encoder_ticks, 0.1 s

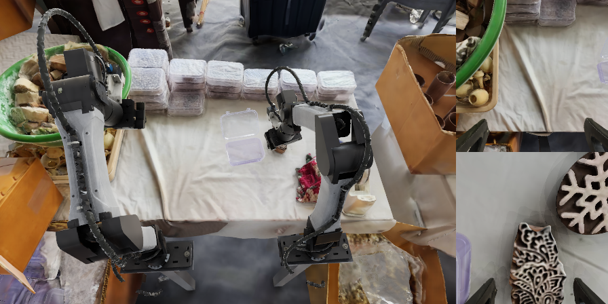R joints 7 108 66 -36 -3 -12, 374 -178 30, 21 8 -97, 33 -94 0, 73. L joints 12 76 97 -83 6 12, 276 273 321, 48 -1 -88, -3 -100 0, 93. Camera -176 24 878, 52 -2 -85, -5 -100 -1
2130,3276,2802,1644,2016,1914,73,2185,2916,3155,1104,2121,2186,93

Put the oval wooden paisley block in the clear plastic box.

2129,3280,2807,1649,2013,1913,66,2185,2916,3155,1104,2121,2186,93
